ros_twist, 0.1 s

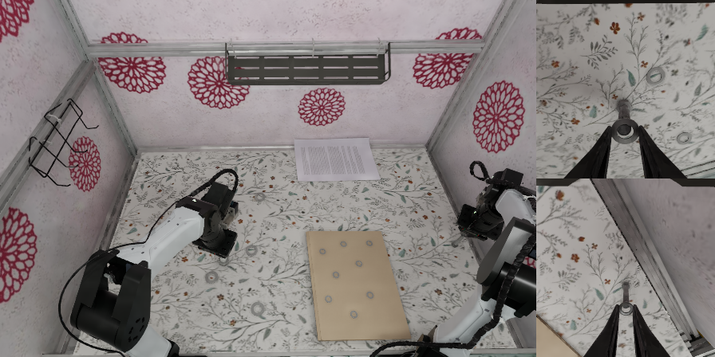R 332 -513 79, 19 -12 -97, -53 -85 0, 18. L 288 189 81, 16 -7 -98, -38 -93 1, 36. Camera -123 56 882, 64 0 -77, -1 -100 -1

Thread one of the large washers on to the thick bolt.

right_twist: {linear: {x: 0.000, y: 0.001, z: -0.012}, angular: {x: -0.01, y: 0.00, z: 0.02}}
right_gripper: {position: 0.012}
left_twist: {linear: {x: 0.007, y: 0.012, z: -0.012}, angular: {x: 0.11, y: 0.00, z: 0.00}}
left_gripper: {position: 0.029}
